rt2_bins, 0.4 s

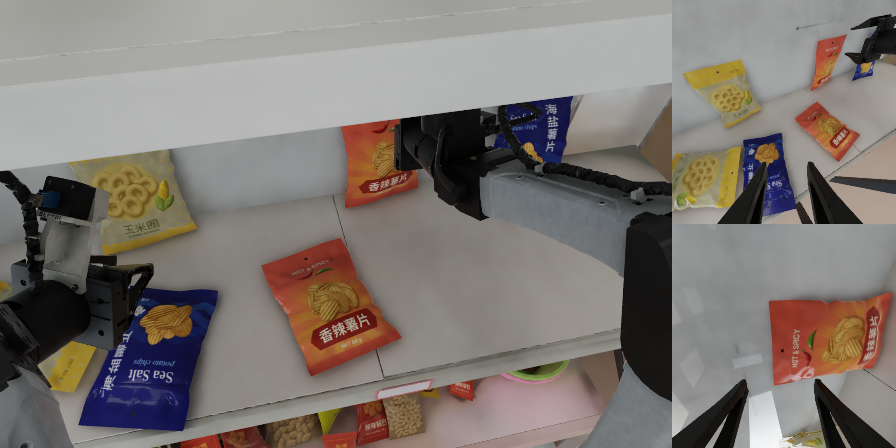R 521 -84 234, 94 12 -32, -32 -3 -95, 68. L 233 265 278, 80 -29 -52, -33 -94 1, 40. Camera -63 69 682, 64 -5 -76, -8 -100 0

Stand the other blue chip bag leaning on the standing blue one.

0 116 126 132 128 133 128 67 128 128 128 128 128 128 145
